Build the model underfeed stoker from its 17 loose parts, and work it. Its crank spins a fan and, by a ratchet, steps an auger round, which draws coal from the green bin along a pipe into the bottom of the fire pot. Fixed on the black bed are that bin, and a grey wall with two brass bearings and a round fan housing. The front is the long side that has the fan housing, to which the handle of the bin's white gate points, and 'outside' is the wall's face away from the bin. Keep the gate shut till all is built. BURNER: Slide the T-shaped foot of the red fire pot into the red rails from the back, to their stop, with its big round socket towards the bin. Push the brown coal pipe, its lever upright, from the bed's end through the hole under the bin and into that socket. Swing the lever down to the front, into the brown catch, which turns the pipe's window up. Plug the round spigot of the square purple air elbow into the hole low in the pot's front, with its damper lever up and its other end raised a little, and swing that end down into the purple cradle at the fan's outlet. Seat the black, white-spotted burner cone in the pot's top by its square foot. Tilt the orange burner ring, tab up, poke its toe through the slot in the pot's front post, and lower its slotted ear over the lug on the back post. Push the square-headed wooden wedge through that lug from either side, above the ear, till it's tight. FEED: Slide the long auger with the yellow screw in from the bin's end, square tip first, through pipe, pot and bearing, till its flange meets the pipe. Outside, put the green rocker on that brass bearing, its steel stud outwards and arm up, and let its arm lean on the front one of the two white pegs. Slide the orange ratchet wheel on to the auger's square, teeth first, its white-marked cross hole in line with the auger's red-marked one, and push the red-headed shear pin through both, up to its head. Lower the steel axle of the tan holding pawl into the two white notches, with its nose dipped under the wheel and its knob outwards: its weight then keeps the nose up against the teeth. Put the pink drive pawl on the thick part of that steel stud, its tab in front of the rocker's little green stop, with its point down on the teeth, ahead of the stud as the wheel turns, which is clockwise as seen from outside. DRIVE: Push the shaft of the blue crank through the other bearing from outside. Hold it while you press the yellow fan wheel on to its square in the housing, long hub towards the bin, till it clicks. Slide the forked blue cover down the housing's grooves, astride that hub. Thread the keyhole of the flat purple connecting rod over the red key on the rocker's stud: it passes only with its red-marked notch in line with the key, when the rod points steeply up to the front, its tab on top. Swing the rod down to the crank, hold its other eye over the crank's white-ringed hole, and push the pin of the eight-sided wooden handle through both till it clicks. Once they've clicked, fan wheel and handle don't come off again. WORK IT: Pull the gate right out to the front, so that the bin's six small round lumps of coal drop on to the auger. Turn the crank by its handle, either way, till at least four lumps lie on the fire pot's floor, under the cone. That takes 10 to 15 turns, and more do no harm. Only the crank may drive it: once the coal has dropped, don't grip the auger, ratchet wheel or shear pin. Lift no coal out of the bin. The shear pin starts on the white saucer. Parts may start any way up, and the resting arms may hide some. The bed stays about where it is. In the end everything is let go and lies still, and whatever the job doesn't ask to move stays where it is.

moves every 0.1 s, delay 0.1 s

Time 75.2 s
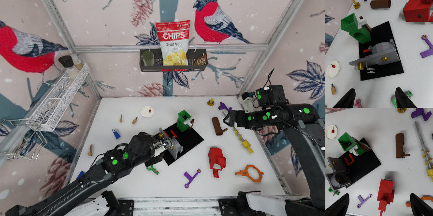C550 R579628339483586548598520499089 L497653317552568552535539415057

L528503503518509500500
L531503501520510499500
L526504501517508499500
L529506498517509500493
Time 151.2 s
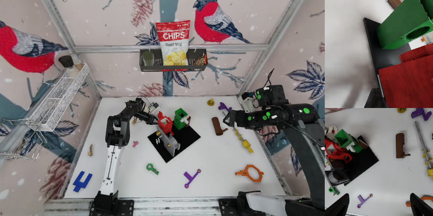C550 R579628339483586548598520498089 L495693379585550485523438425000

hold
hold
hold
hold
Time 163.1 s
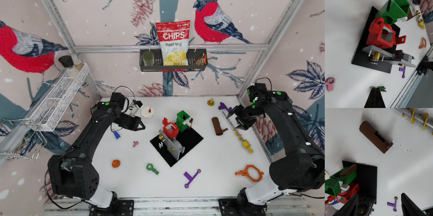C550 R591651352483596520561527426062 L476651344563577513573448455000

R509515506489516506495 L449466500507474516500
R510516506488517506495 L449465499507473516500
R509514505489516505500 L450470500506474515500
R509515504488516505495 L448471498506473515500
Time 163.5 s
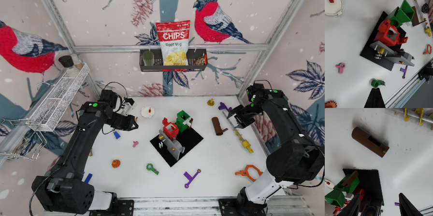C550 R593655355481597515548522415057 L469640339553581524583456465000

R509516504487517505495 L447470497506472515500
R509515503488516505500 L449472498506473514500
R510518504486518505495 L450474500507472514500
R511520504485520506495 L449478502508471514500
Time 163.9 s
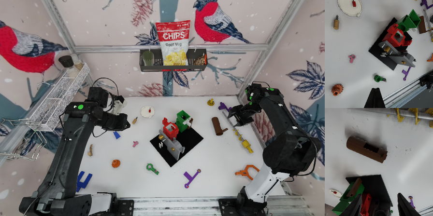C550 R596660358479597509534516407052 L461632335543584533590462479000

R512522506483522506493 L455490509507474513500
R512524504483523506500 L461498515508477512500
R508518499486517505500 L468501518507482511500
R503516495488512504500 L471501518507485510500
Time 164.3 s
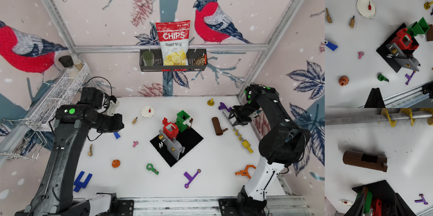C550 R600667363476597502514506401045 L456629333533586539594468491000

R500514494491509503500 L473498519508487509500
R500515495492507503500 L475497518508488508500
R501517495492506502500 L476497518508489507500
R501519495492505502500 L476497517508490507500
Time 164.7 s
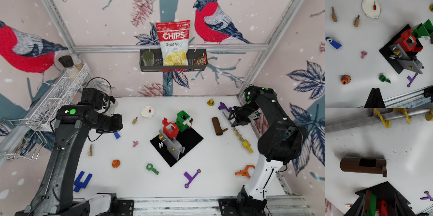C550 R600670363474597500506501400045 L455630334530587539595469495000

R501518494493504502500 L476497517508490507500
R500514493494502501500 L476494515508490507500
R499510493495501501500 L477492513509490506500
R498508493496500500500 L477489511510490506500
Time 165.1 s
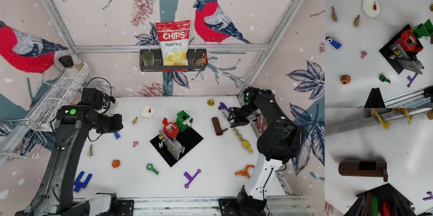C550 R600672364474596499503500400045 L455630334530587539595469495000

R497507492496500500500 L477489510510490506500
R498506492496500500500 L478490511509491506500
R499504493497500500500 L478493513508491506500
R499503493497500500500 L478495514507491506500
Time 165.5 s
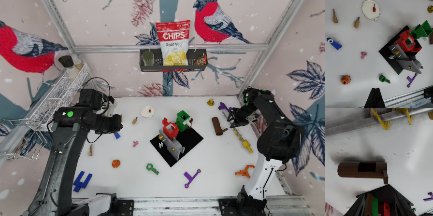C550 R600673364474596499503500400045 L455629333530586541595469494000

R499503492497500500500 L478495514507490506500
R499502492496500500500 L478495514507490506500
R499501492496500500500 L478495514507490506500
R499501492496500500500 L478495514507491506500
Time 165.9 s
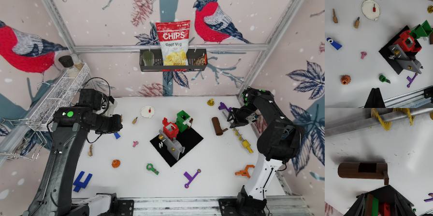C550 R600674364474596499503500400045 L455629333530586542595469494000

R499501492497500500500 L478495514507491506500
R499501492497500500500 L479495514507491506500
R499501492496500500500 L480495513507492506500
R499500491496500500500 L480495513507492506500
R499500491496500500500 L480495513507492506500
R499500491496500500500 L481495513507492506500
R499500491496500500500 L481496513507492506500
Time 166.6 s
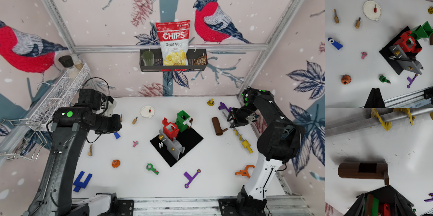C550 R600674364474596499503500400045 L454629333530586542595470495000

R499500491496500500500 L484496512506493505500
R499500492496500500500 L486498510504494504500
R499500493 L486498510504494504500
R499500495 L486498510504494504500
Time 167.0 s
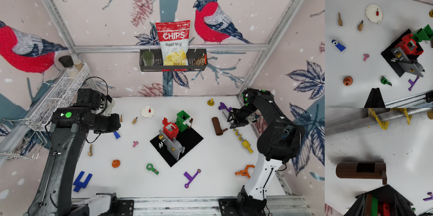C550 R600674363473596497503498400045 L453628334528585545596471496000

R500501497 L487498509504494504500
R500500497 L487498509504495504500
R500500498 L487498509504495504500
R500501498 L487498509504495504500
R500501498 L488498509504495504500
R500500498 L488498509504495504500
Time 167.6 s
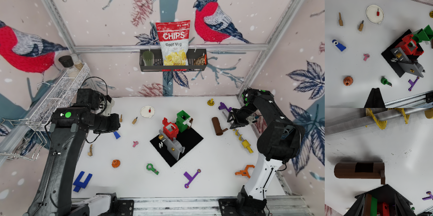C550 R599674362473596497502497400045 L452628334527585545596471497000

R500500498 L490499508503496504500
R500500498 L491499507503496503500
R500501498 L491499506503496503500
R500500498 L491499506503496503500
